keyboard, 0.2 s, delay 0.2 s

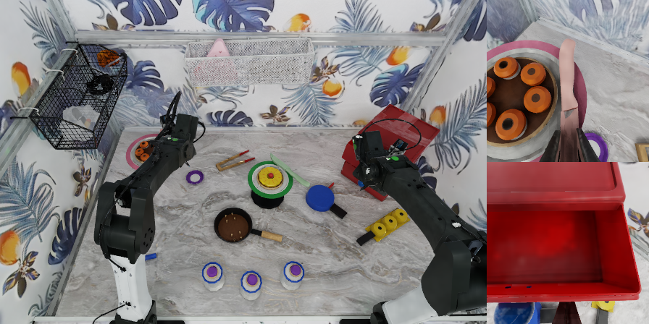R 401 690 495, 50 73 47, 68 0 -73, 0. L -228 729 632, -37 69 62, 87 3 50, 18. Camera 874, 0 78 62, 100 -1 0

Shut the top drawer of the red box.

R> d10 w10 L> x18
